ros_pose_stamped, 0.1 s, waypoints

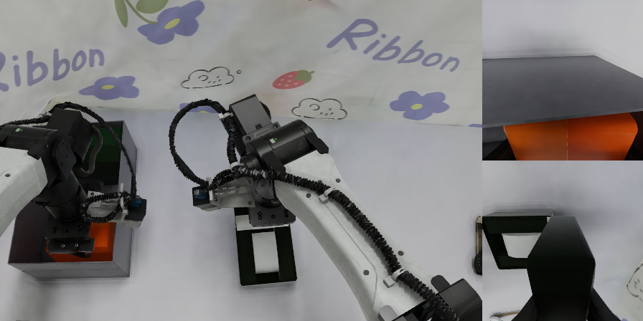R 250 -98 142, 14 1 -99, 98 13 14, 39. L 205 206 93, -13 -1 -99, -99 -9 14, 77. Camera -12 -66 826, 44 2 -90, 4 -100 0
right_pose: {position: {x: 0.2504, y: -0.0979, z: 0.1422}, orientation: {x: 0.658, y: 0.749, z: 0.051, w: 0.049}}
right_gripper: {position: 0.0386}
left_pose: {position: {x: 0.2051, y: 0.2060, z: 0.0935}, orientation: {x: 0.736, y: -0.673, z: -0.046, w: 0.050}}
left_gripper: {position: 0.0769}

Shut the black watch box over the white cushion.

right_pose: {position: {x: 0.2317, y: -0.0913, z: 0.1442}, orientation: {x: 0.654, y: 0.753, z: 0.053, w: 0.046}}
right_gripper: {position: 0.0235}
left_pose: {position: {x: 0.2048, y: 0.2051, z: 0.0927}, orientation: {x: 0.736, y: -0.674, z: -0.048, w: 0.051}}
left_gripper: {position: 0.0568}
